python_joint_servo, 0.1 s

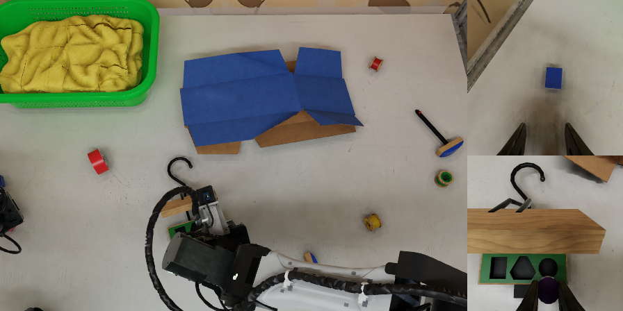R joints 71 99 54 -19 30 46, 202 16 46, 59 19 -78, 30 -95 0, 21. L joints 29 73 21 2 0 0, 258 446 23, 55 30 -78, 47 -88 -1, 40. Camera 14 -27 834, 40 1 -92, 0 -100 -1
right.servo_j([1.236, 1.721, 0.935, -0.337, 0.527, 0.802])
right.gripper.move(0.021)
left.servo_j([0.498, 1.283, 0.362, 0.032, 0.002, 0.003])
left.gripper.move(0.040)

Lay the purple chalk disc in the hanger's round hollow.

right.servo_j([1.235, 1.722, 0.933, -0.339, 0.528, 0.800])
right.gripper.move(0.000)
left.servo_j([0.495, 1.274, 0.385, 0.119, 0.027, 0.022])
left.gripper.move(0.041)
